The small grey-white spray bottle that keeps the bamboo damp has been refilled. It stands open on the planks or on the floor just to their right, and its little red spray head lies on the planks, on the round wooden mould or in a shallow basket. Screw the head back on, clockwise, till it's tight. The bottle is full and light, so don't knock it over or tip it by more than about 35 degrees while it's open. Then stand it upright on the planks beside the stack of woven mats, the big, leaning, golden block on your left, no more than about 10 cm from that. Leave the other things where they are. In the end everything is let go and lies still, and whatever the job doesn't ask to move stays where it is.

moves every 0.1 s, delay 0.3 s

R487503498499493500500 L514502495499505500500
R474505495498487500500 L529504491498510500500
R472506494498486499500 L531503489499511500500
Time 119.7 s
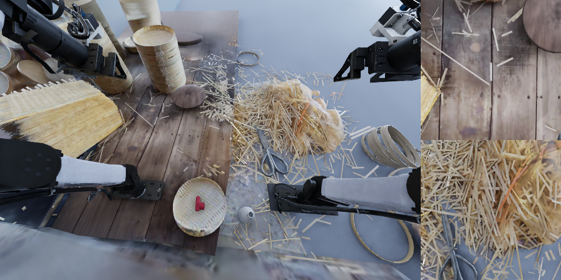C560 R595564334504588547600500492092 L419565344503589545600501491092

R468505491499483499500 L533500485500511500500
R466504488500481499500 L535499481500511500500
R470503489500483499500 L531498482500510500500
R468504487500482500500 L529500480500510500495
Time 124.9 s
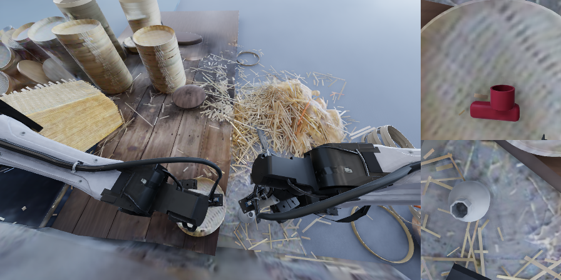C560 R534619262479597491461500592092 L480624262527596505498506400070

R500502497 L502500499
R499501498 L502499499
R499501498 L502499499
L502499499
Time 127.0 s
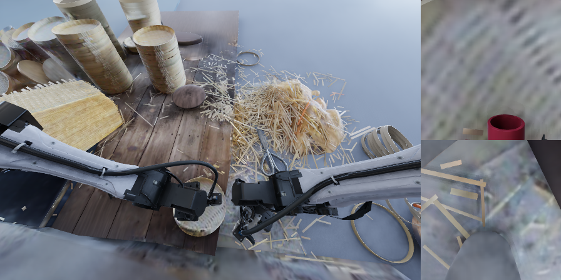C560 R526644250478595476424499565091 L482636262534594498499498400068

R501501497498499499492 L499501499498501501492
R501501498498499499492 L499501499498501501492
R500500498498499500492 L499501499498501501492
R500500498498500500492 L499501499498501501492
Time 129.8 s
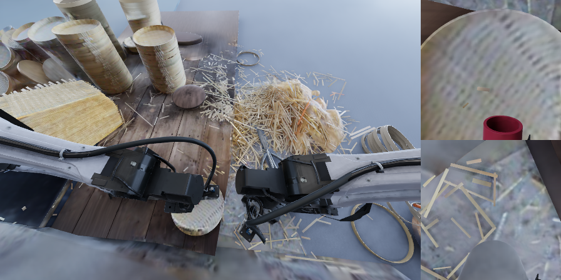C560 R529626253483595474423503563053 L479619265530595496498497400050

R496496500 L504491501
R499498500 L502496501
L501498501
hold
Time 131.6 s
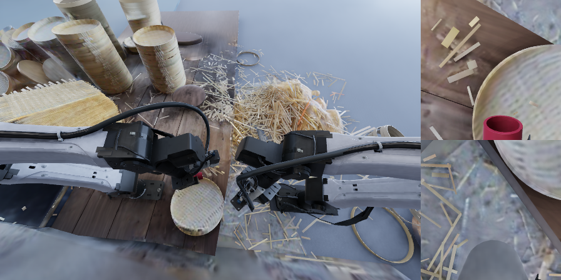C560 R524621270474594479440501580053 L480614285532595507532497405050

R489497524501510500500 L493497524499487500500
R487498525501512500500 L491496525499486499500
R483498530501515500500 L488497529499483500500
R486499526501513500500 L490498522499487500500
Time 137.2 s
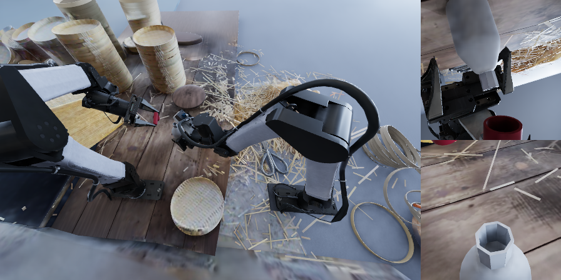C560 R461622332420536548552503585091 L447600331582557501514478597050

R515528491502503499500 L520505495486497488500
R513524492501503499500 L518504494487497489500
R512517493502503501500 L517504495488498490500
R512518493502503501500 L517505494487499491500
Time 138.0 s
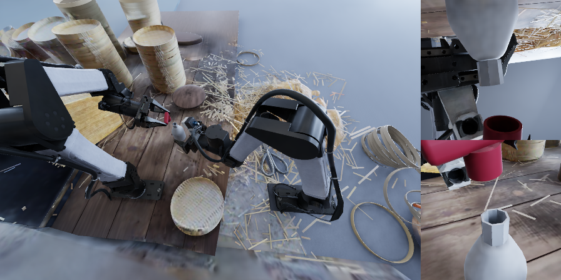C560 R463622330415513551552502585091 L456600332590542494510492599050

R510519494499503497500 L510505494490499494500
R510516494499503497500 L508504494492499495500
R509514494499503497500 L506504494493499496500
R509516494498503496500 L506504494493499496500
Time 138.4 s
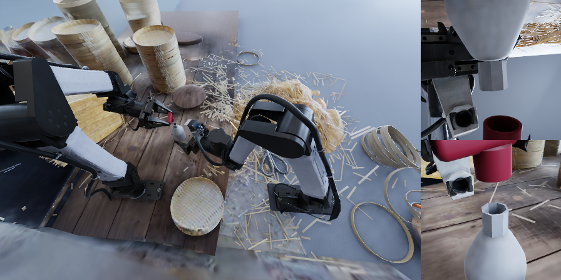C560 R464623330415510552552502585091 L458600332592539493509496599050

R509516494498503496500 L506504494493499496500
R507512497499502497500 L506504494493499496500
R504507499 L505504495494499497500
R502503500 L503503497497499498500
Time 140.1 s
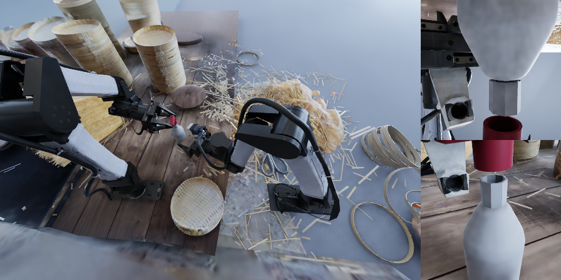C560 R466626328416512554554501584091 L460604331594534492508502600050

L498507500
L498507500
L498508501
L498506501
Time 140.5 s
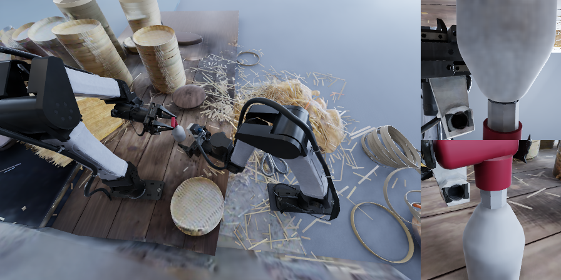C560 R466626328416512554554501584091 L460607331594534492508503600050

L498504500
L498502500
L498502500
L498502501
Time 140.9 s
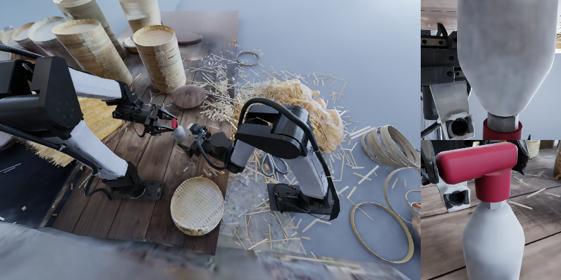C560 R466626328416512554554501584091 L460608331594534492508503600050

L498501501
L498501501
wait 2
L499501500500500500518
L499501500500500500518
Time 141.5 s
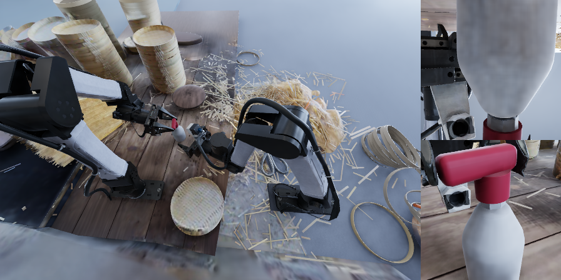C560 R466626328416512554554501584091 L460608331594534492508502600050

L499500500499500500511
hold
hold
hold
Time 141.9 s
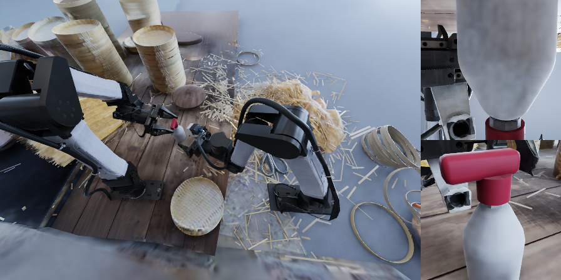C560 R466626328416512554554501584091 L460609331594534491509501600067

L500498500502503508500
L499497500505505515500
L498494502508507522500
L499491504510508525500
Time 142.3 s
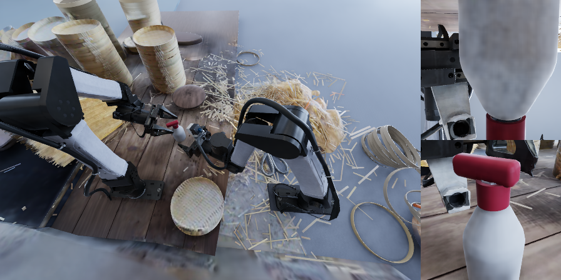C560 R466626328416512554554501584091 L459609331593535491509502600067

L499492504509508526500
L497495503509507527500
L496495503509507527500
L495493503509506528500
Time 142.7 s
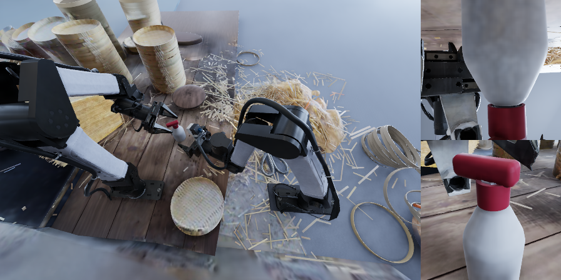C560 R466626328416512554554501584091 L460607330583554486518498598067

L495492504510506528500
L494492504510506528500
L493492505511506527500
L493491506511506527500
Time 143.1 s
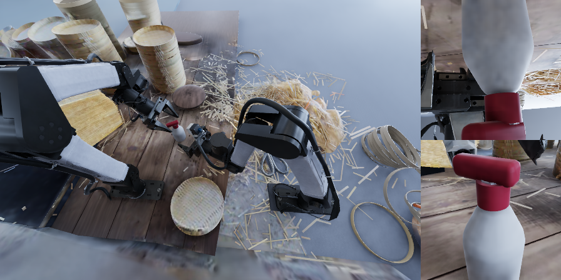C560 R466626328416512554554501584091 L460606330564575484528497596067

L493490506512506527500
L492489508513505527500
L491488508513505527500
L491488509514505527500
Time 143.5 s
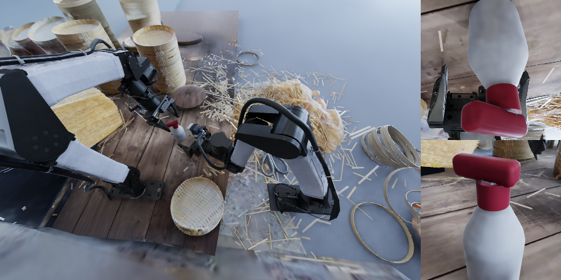C560 R466626328416512554554501584091 L461605330542589483539499592067

L492489511514505527500
L492490513513505527500
L492493513513526519468
L493495512511547511468
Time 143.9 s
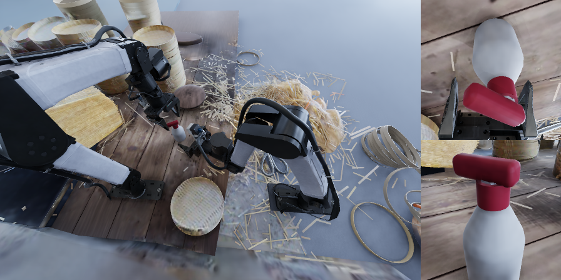C560 R466626328416512554554501584091 L460603329514599490549502587067

L494495509509565505485
L497494507507575502500
L499494506505581501500
L500494506505583501500
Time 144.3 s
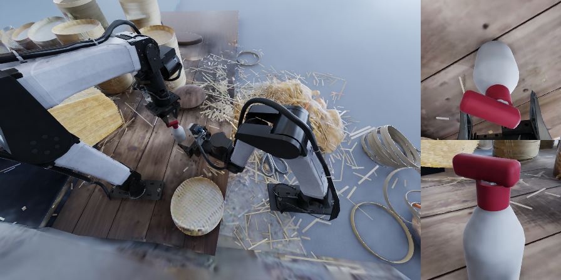C560 R466626328416512554554501584091 L458603330501600495580502560036

L501494505504561501500
L502494505504538501500
L502494506504520501500
L502494506504511501500
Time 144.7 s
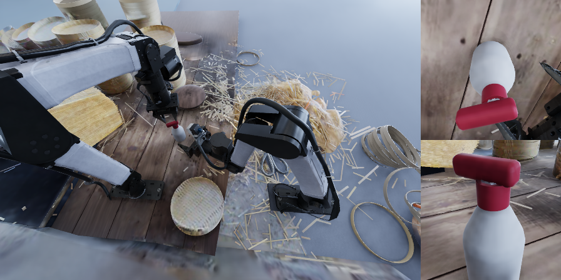C560 R466626328416512554554501584091 L457603330500600496600500500036

L502494506504506501500
L502494505504504501500
L502495504504502501500
L501497503
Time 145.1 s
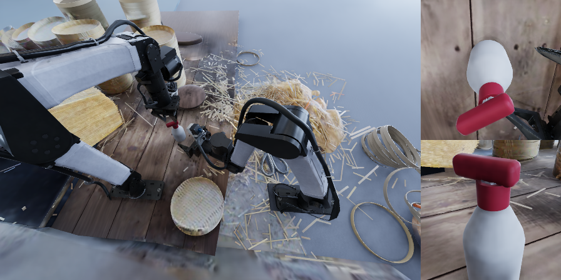C560 R466626328416512554554501584091 L457603331499600496599500485036

L500498502
L500498501
hold
hold
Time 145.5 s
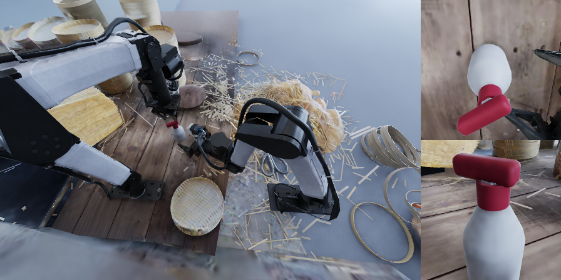C560 R466626328416512554554501584091 L457602332498600499598502483036

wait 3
R495501503500500501496 L500499500500523499500
R490502506501500502500 L500499500500547499500
R485502509501500503493 L500499500500566499500
R481498511502501504495 L500499500500576499500
R481495511502501504493 L501504502500564499500
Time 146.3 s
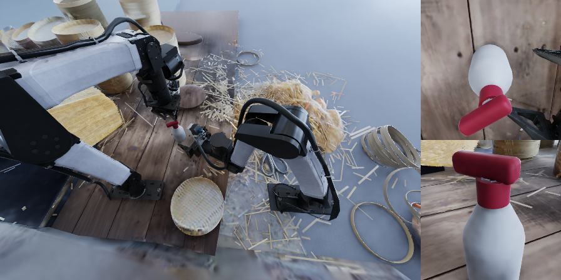C560 R466628329417513554554501584089 L457602332498600499595502468036

R483495509502500504495 L502509504500548499500
R485496508502500503500 L502512504500532499500
R488498507501500503494 L500515501498519500500
R489497506501500502495 L498518498497511501500
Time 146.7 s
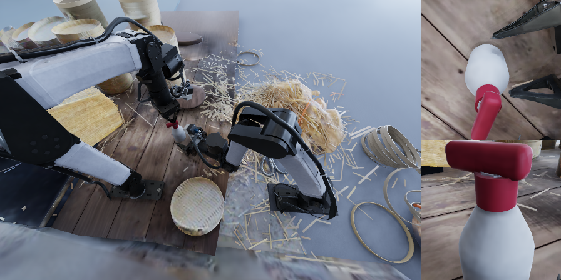C560 R461629331416510554554501584080 L457602334499600501558501419036

R490497505 L497521496496506502500
R490496506501500502500 L496521496496504502500
R489497506 L496521495495503502500
R490498505501500502500 L496520495495502502500
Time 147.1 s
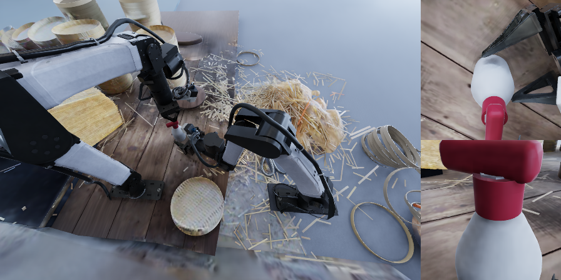C560 R459630332416509554554501584075 L458604335501600504546503411036

R493497504 L496518495495502502500
R494496503 L496517495495501502500
R495494503 L496515495496501502500
R495494503 L496515495496501502500
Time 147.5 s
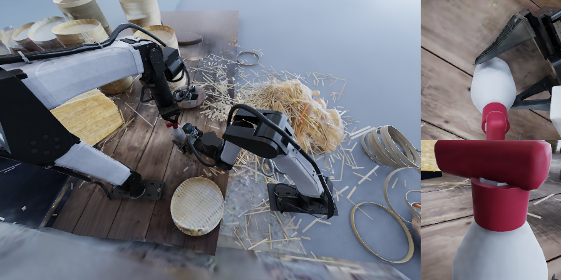C560 R457631333416508554554501584075 L458606336501600504544503410036

R495494503 L496514495495501502500
R496495502 L496514495495501502500
R498498501 L497511496496500502500
L498507498
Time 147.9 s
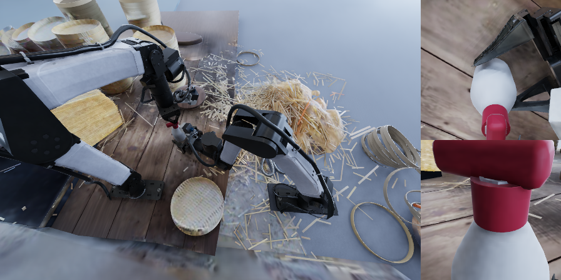C560 R456629334416507554554501584075 L457607335500600503543502410036

L499503500
hold
hold
hold
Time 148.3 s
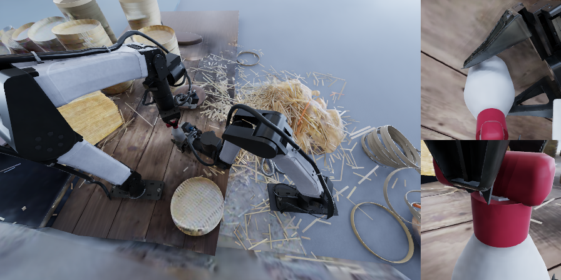C560 R456629334416506554554501584075 L457609334499600500543501410036

R500500500500500500495 L500500500500500500464
R500500500500500500495 L500500500500500500464
R500500500500500500492 L500500500500500500487
R500500500500500500492 L500500500500500500486
R500500500500500500492 L500500500500500500486
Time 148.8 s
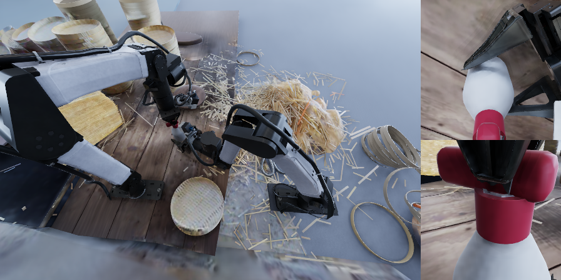C560 R456629334416506554554501584071 L457609334498600500543501410014

R500500500500500500492
R500500500500500500492
R499500499500499500492
R498500498500499500492
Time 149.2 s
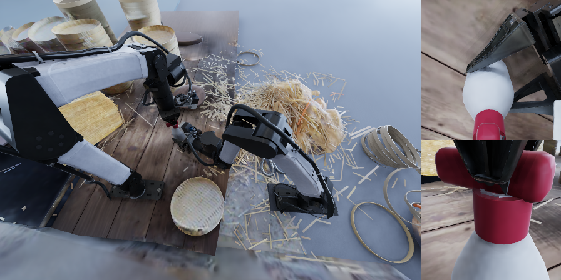C560 R456629334417506555555501584059 L457609334498600500543501410015

R498500497500498500492
R498500497500498500495
R498500497500498500495
R498500497500498500506 L500502500
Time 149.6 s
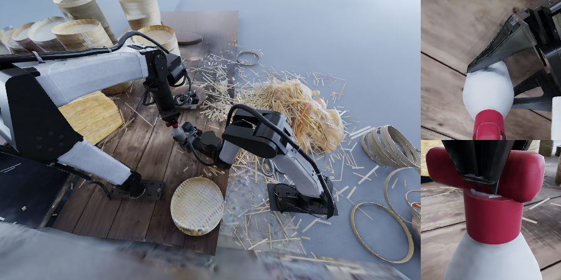C560 R457629335417506556556501583054 L457609334498600500543501410015

R498500497 L499505499
R498500497 L499505499
R498500497 L499505499
R498500497 L499505499
R499500497 L499505499
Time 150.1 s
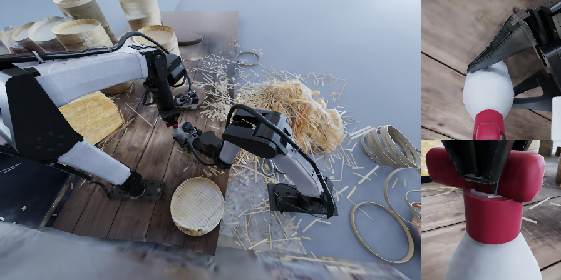C560 R457629335417506556556501583054 L457610334499600500543501410015

R499500497 L499504499
R499499498 L499504499
R499500498 L500504499
R499499498 L500505499
R499500498 L500504499
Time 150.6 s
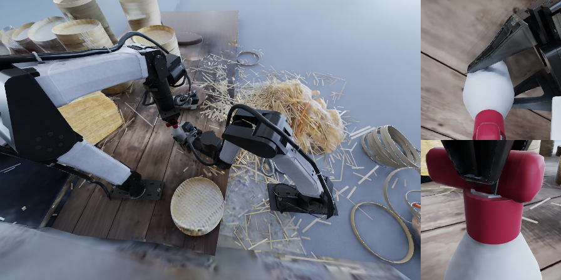C560 R457629335417506555555501583054 L457610334499600500543501410015

R499499498 L500504499
R499499498 L499504499
R499500498 L499504499
R499500498 L500504499
R499500498 L500504499500521500490
R499500498 L500504499500541500490
R499500498 L500505499500558500490
L499505499499566500490
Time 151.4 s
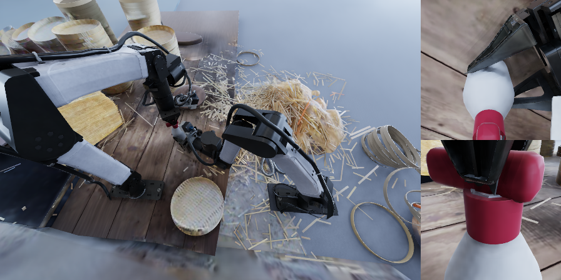C560 R457629335417506555555501583054 L457610334499600500540501408015

L499505499499570500490
L500505499499572500490
L500505499499574500490
L500505499499578501490
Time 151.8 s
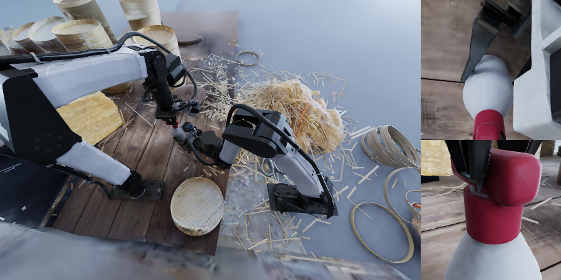C560 R456629335417506555555501584054 L457610335500600501484501401015

L501505498500564501490
L501505498500544501490
L502505497499530501490
L502505497499521501490
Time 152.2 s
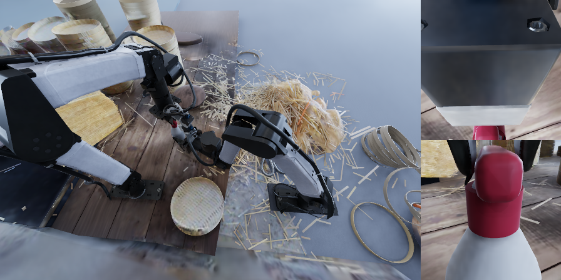C560 R456629334417506555555503583055 L457609336501600500434501425015

L503505497499516500490
L503505497499513500490
L503505498499511500490
L503505498499510500490
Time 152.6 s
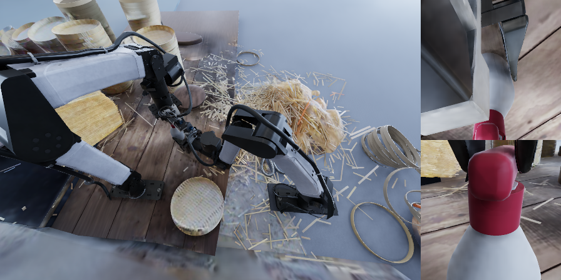C560 R456629334416506554555502584054 L456609336500600500423500436015

L503505498499509500490
L503505498499508500490
L503505498499508500490
L503505498499507500490
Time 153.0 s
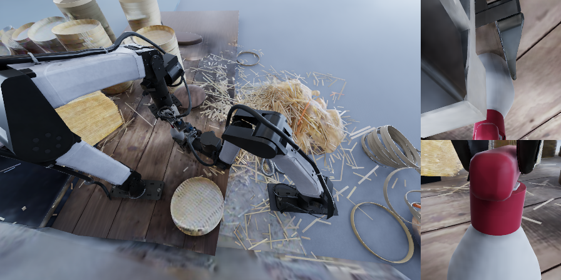C560 R456629334416506554554501584054 L456610336500600500421500439015

L503505498499507500490
R501500501500501500535 L503501498499507500490
R501500501500501500535 L503497498499507500490
R510498501498504500518 L503494498499505500490
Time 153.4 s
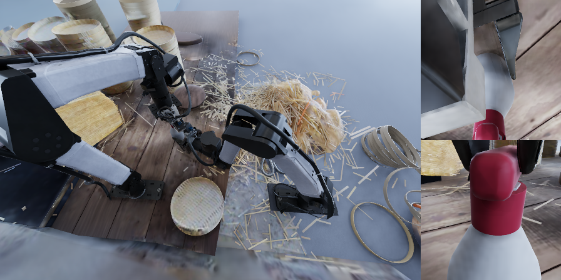C560 R456629334416506554554501584054 L456610336500600500421500439015

R521496504497508500500 L503490498
R527492502496508500500 L504482499
R528486502497509500500 L504474500
R526483502498509501500 L492470503502492498490
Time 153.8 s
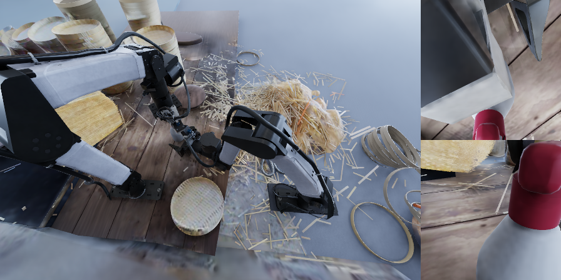C560 R457631329413509548548499588087 L456609336499600499417499445015

R524480503499509502500 L479470504504484497490
R519478506499509503500 L476474503504483497490
R518474507499509502500 L471475503505480497490
R520471506498509500500 L466478501505479497490
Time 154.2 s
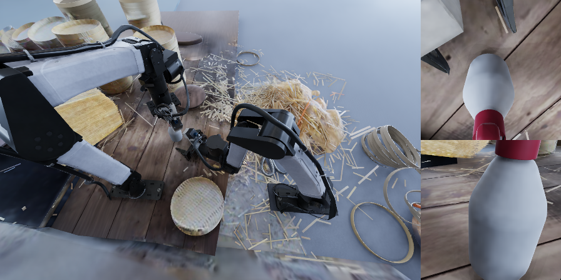C560 R463632325413514547548499588087 L454606335498600495418496443015

R518472507497509500500 L468481500504480498490
R517469508498509500500 L466484497503479498490
R516471507497509499500 L463488494502478499490
R515472508498509500500 L466490494502480499490
